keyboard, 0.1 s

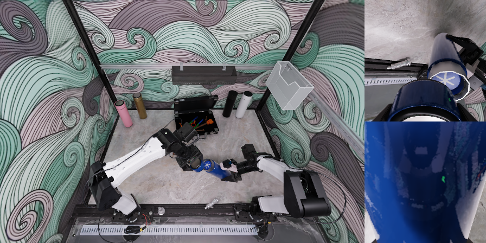R 215 800 309, -79 62 -2, -4 -1 100, 65. L 62 648 295, 55 83 -9, 75 -44 49, 65. Camera 876, 0 76 65, 100 1 0

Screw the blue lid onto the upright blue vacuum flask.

R> x15 L> d2 f2 x16
